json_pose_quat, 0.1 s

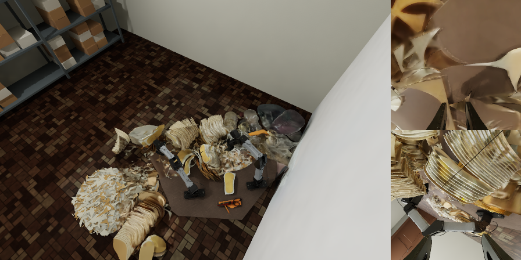R 320 -15 291, 7 69 -72, -73 -45 -51, 61. L 470 597 37, 19 8 -98, -37 -92 -14, 24. Camera -552 382 1973, 55 -8 -83, -15 -99 0
{"right": {"position": [0.320, -0.015, 0.291], "rotation": [0.356, -0.844, 0.384, 0.118], "gripper": 0.061}, "left": {"position": [0.470, 0.597, 0.037], "rotation": [0.056, -0.975, 0.197, -0.084], "gripper": 0.024}}

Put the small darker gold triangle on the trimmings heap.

{"right": {"position": [0.320, -0.015, 0.290], "rotation": [0.356, -0.844, 0.383, 0.118], "gripper": 0.062}, "left": {"position": [0.480, 0.601, 0.057], "rotation": [0.071, -0.971, 0.201, -0.108], "gripper": 0.015}}
